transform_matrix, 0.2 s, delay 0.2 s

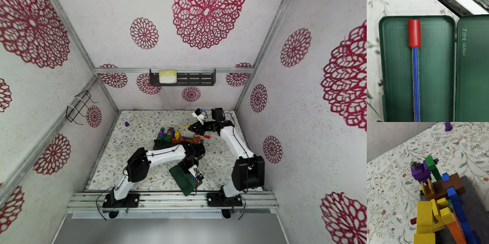R 346 -108 267, 20 89 -40, 87 -36 -35, 14. L 144 -108 65, -22 -12 -97, -57 82 3, 14. Camera -118 -61 887, 64 -1 -77, -1 -100 0
right matrix: 0.458 0.865 0.204 0.346 0.275 -0.356 0.893 -0.108 0.845 -0.353 -0.401 0.267; gripper: 0.014
left matrix: -0.790 -0.574 -0.218 0.144 -0.561 0.819 -0.122 -0.108 0.249 0.026 -0.968 0.065; gripper: 0.014

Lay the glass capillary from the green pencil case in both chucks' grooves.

right matrix: 0.457 0.865 0.205 0.346 0.276 -0.357 0.893 -0.108 0.845 -0.352 -0.402 0.267; gripper: 0.000
left matrix: -0.783 -0.586 -0.211 0.145 -0.565 0.811 -0.155 -0.117 0.261 -0.002 -0.965 0.047; gripper: 0.013
